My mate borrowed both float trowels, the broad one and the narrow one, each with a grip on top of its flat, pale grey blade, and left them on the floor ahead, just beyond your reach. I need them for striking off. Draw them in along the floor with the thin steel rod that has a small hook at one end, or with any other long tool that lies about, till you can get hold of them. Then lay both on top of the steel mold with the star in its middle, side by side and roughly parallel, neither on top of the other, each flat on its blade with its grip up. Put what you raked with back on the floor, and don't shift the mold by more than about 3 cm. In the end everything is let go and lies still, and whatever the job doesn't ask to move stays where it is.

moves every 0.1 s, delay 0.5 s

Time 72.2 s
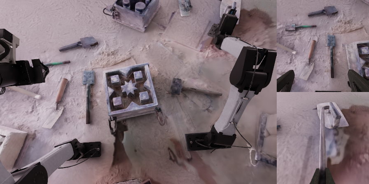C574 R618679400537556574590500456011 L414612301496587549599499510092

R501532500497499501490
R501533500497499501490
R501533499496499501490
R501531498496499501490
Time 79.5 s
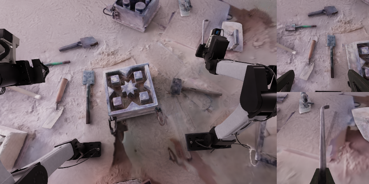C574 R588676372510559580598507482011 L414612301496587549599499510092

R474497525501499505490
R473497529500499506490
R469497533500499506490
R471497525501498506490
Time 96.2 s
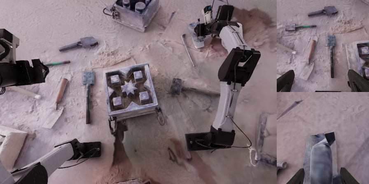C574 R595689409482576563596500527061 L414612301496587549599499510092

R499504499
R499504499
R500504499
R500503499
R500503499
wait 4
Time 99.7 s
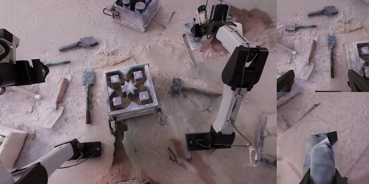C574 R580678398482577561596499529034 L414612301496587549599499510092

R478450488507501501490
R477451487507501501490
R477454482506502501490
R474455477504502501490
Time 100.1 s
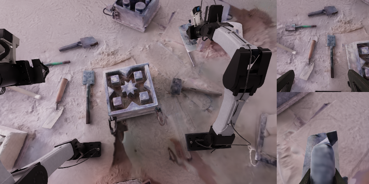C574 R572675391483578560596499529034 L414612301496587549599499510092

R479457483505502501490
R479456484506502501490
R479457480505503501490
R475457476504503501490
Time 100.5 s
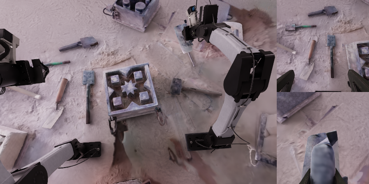C574 R564669385483578561595498530034 L414612301496587549599499510092

R480458483505502502490
R480458483505502502490
R479459480504503502490
R476458476504503502490
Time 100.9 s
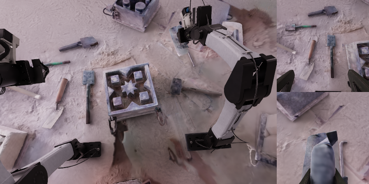C574 R555664378483579559595498530034 L414612301496587549599499510092

R479460482506502502490
R480460482506503502490
R480461479504503502490
R477460475504503502490
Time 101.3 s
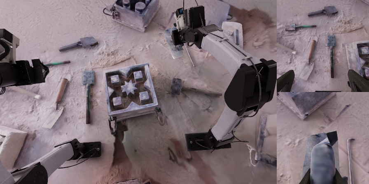C574 R547659371483580558595498531034 L414612301496587549599499510092

R481460482505503503490
R480458483506503503490
R479457482506504503490
R474453480507503504490
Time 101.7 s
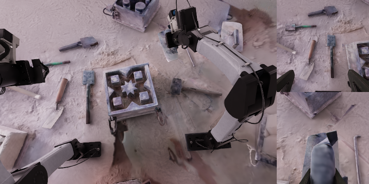C574 R538655364483581557595498531034 L414612301496587549599499510092

R478451487508503505490
R478448488509503506490
R476449486509504505490
R471451481508504505490
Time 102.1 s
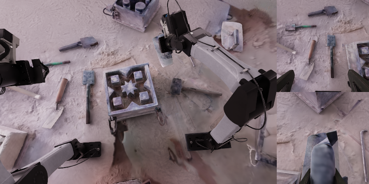C574 R530654355485583553595497532034 L414612301496587549599499510092

R477453488509503506490
R478457489509504506490
R477460485508504506490
R473460482507504506490
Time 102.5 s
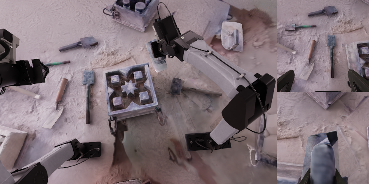C574 R521652348485584552595496532034 L414612301496587549599499510092

R477462486507503506490
R477466488507504506490
R476472486506504505490
R471476482505504504490
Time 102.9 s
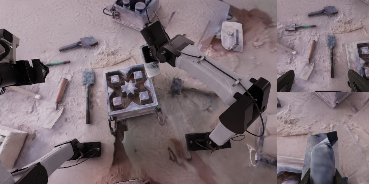C574 R512649341486584553594496532034 L414612301496587549599499510092

R475479487505503504490
R475484488504504504490
R474485486504504503490
R469484483504504503490
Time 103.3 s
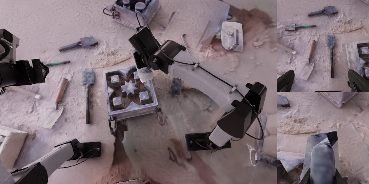C574 R504646333484583554594497533034 L414612301496587549599499510092

R475482487504503504490
R475482487504504505490
R474482486504504504490
R469483483504505504490
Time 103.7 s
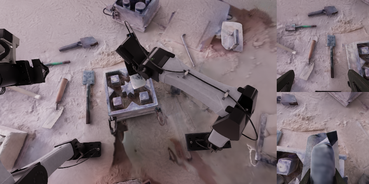C574 R495646326484583554594496533034 L414612301496587549599499510092

R474484486504503505490
R474485486504504505490
R473485486504504505490
R472486487504504505490
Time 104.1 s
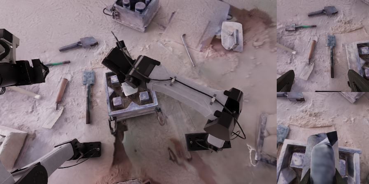C574 R486647319485583553594496534034 L414612301496587549599499510092

R474493485504503504490
R479496489504503504490
R486494496504504504490
R492495502504504504490
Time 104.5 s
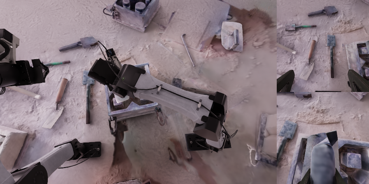C574 R477648311485584553594496534034 L414612301496587549599499510092

R495494505504503505490
R497495505504503504490
R501498503503502502490
R501497503503502502490
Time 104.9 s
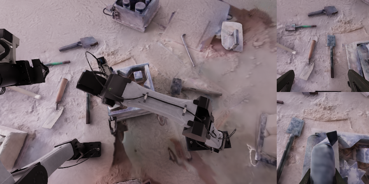C574 R469652305485584552594496534034 L414612301496587549599499510092

R501496503503502502490
R501496503503502502490
R502498502503501502490
R503498501
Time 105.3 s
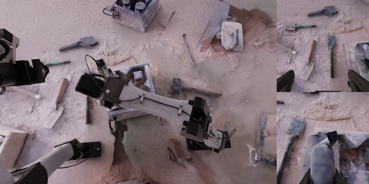C574 R468655305484583553595497533034 L414612301496587549599499510092

R503497500
R503497500
R503497500
R503497501
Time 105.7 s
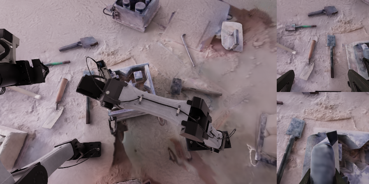C574 R467656305483582555595498532034 L414612301496587549599499510092

R503497500
R503497500
R503497500
R503497501
R502497500
R502497500
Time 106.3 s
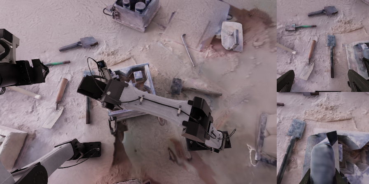C574 R467656306483581555595499532034 L414612301496587549599499510092

R502497500
R501497500
R501497500
R500497501
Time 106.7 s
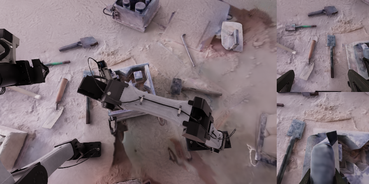C574 R468656306483581556595499531034 L414612301496587549599499510092

R500497501
R500497501
R500497501
R500497501
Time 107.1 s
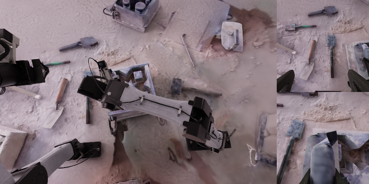C574 R468656306483581556595499531034 L414612301496587549599499510092

R500497501500500500529
R500497500500500500529
R498496501500500501523
R496495501
R497491501500501504500
R497486500500501505500
R498476500501501507500
R499465500502501509500
R504454501503501511500
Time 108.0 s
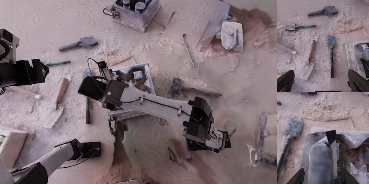C574 R469657305485582556595496532061 L414612301496587549599499510092

R508449503503501512500
R519454508503502509500
R527463512502502506500
R535479519501503501500
R539488524501504498500
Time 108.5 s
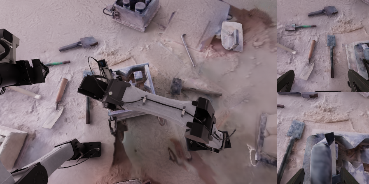C574 R469650305481580557595500531061 L414612301496587549599499510092

R538493522500504497500
R537495521500503497500
R539495521500503497500
R540495522500503497500
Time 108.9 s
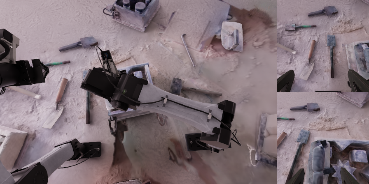C574 R476635307475575561595507530061 L414612301496587549599499510092

R527497515
R526499514499501499500
R529502515499501499500
R536503520499502499500
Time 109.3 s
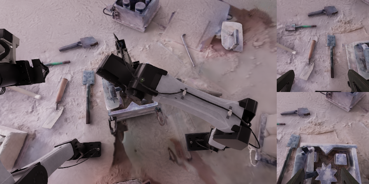C574 R489632315481575563597503526061 L414612301496587549599499510092

R525502515
R525504513498500500500
R527508513498500500500
R536510517498501500500
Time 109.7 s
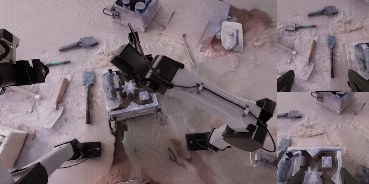C574 R499630320485575564597500523061 L414612301496587549599499510092

R525507512
R524508511498500501500
R526512513498500501500
R535516516497501501500
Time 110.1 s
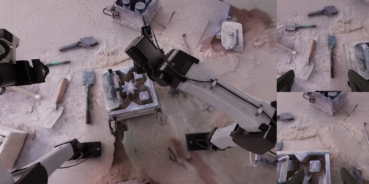C574 R510631325488575565598498520061 L414612301496587549599499510092

R525512511
R523512510498500501500
R525513512
R534516515498501502500
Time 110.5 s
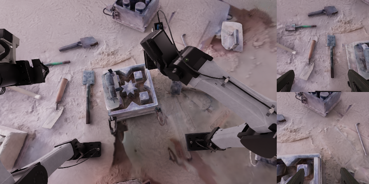C574 R520632330491574566599498517061 L414612301496587549599499510092

R525513511497500502500
R523513510497499502500
R525514512498499502500
R533516515498500502500
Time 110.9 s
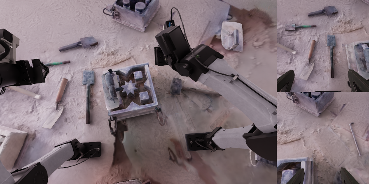C574 R530635335493574566599497514061 L414612301496587549599499510092

R523513510
R522513510498499502500
R524513512498499503500
R533515515498501503500
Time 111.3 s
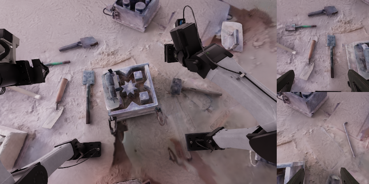C574 R541638340495575566599497511061 L414612301496587549599499510092

R523513510
R522515510498499502500
R524516512498499502500
R533520515498500502500
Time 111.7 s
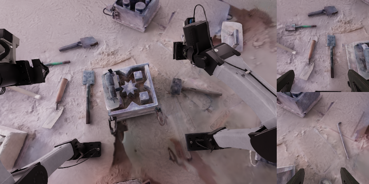C574 R551642345497575566600497508061 L414612301496587549599499510092

R523519511497499502500
R522523511496498502500
R523527514496498503500
R532530517495500503500
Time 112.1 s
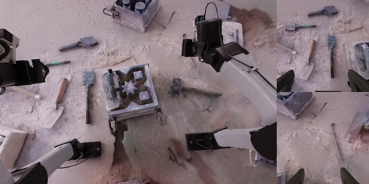C574 R561643349499574567600497504061 L414612301496587549599499510092

R522528511494499502500
R520526512495498503500
R523522516498498503500
R532523520498500503500
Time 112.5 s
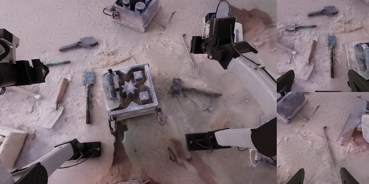C574 R572644354501573569600497501061 L414612301496587549599499510092

R522520515498499503500
R521517516498499503500
R524512521500499504500
R533513525501500504500
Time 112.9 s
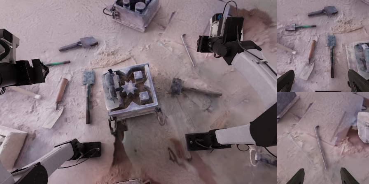C574 R581650357503575567600497499061 L414612301496587549599499510092

R524511521501500504500
R522511520501499503500
R525510523501499503500
R533512526502500503500
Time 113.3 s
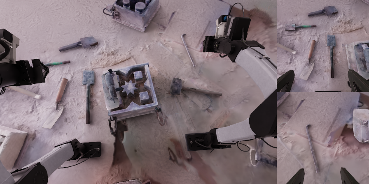C574 R591656361505577564600496497061 L414612301496587549599499510092

R525511520501500504500
R524513519501499504500
R527512523501499504500
R534515525501500504500
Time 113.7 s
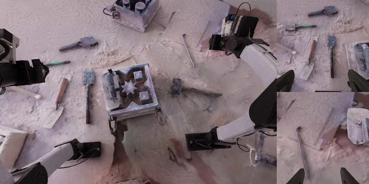C574 R601659365507577564600496494061 L414612301496587549599499510092

R526514519501500503500
R524514518501500503500
R527513521501499503500
R535515525502500504500
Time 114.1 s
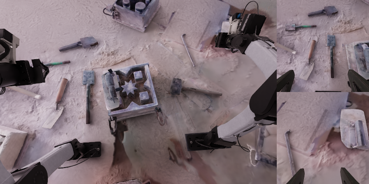C574 R611662370508576564600497491061 L414612301496587549599499510092

R527516517501500504500
R526519515500500504500
R527518518500500504500
R532518521500500504500
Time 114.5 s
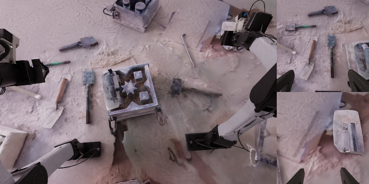C574 R620664376510576564599496489061 L414612301496587549599499510092

R527518515500500504500
R523517513500500504500
R518516513500499504500
R517515513501499504500
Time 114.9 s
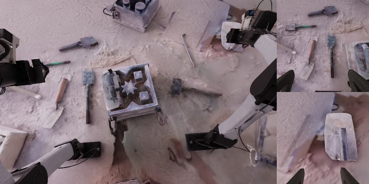C574 R631667381512575564599496486061 L414612301496587549599499510092

R516516510500499504500
R513516508500499505500
R511514508500499504500
R509514507500499504500
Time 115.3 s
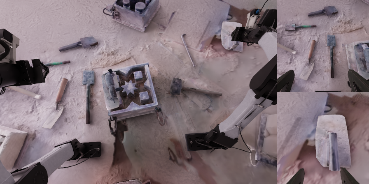C574 R640670385514576564599496484061 L414612301496587549599499510092

R509514507500499504500
R509515506500499504500
R510516506500499505500
R507515504500499505500
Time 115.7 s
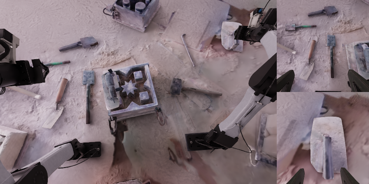C574 R644671387514576564598496483061 L414612301496587549599499510092

R504514504500499505500
R502513503500499504500
R501513503501499504500
R501513503500499504500
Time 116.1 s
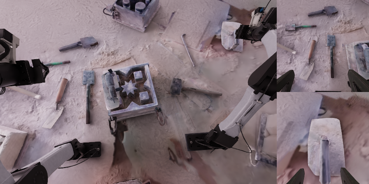C574 R646672388515576563598496482061 L414612301496587549599499510092

R501514502500499504500
R502512502500499504500
R501507501501499503500
R501500502
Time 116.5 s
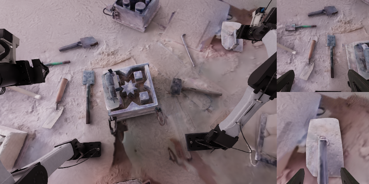C574 R647672388515576563598496482061 L414612301496587549599499510092

R500496502
R499497502
R500497502
R501497501
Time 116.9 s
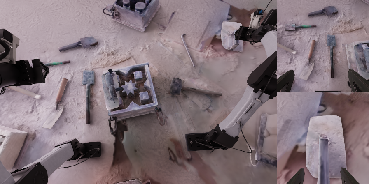C574 R648676388511577563599499483061 L414612301496587549599499510092

R501498501
hold
hold
hold
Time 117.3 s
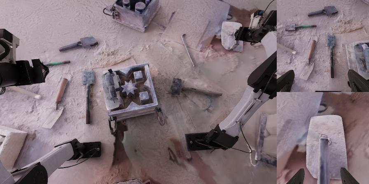C574 R647676389510576564599500484061 L414612301496587549599499510092

hold
R502508507
R504517515
R504526518
R501531515498501501500
R498527511
R497517507
R497511506
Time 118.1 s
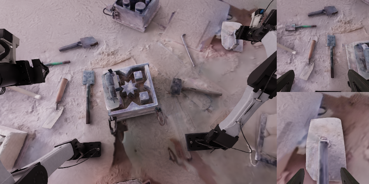C574 R649675392511574566599499484061 L414612301496587549599499510092

R498511506
R498514505
R497517503497501501500
R496518502497501501500
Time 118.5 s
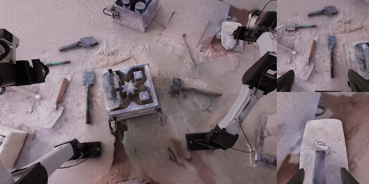C574 R651683396511574566599500483061 L414612301496587549599499510092

R496516503
R496515504
R495512502
R494511500497501501500
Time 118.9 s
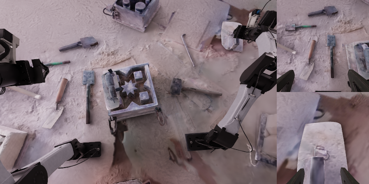C574 R652684399512574567599499483061 L414612301496587549599499510092

R493509499
R493508499
R493508499
R493509499
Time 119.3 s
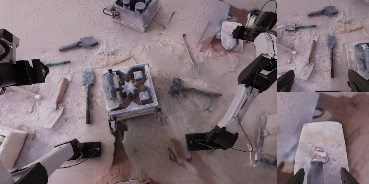C574 R653687400512573567599500483061 L414612301496587549599499510092

R494507499
R496506500
R498504499
R500503499
hold
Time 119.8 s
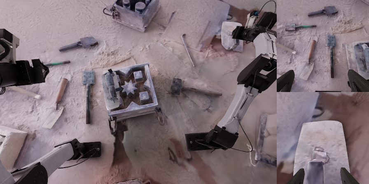C574 R653687400512574566598500483061 L414612301496587549599499510092

hold
hold
R500501499500500500460
R500500499500500500460
